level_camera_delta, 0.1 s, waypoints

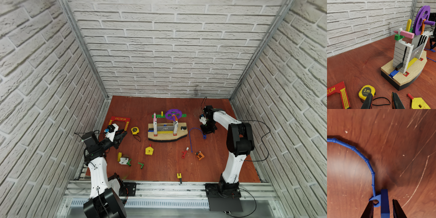R 331 879 466, 3 100 -3, 96 -2 27, 26. L -227 705 376, 64 22 74, 76 0 -65, 25. Camera 915, 1 79 62, 100 -2 0

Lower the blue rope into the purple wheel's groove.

R501502502502500500501 L499500500500501500501
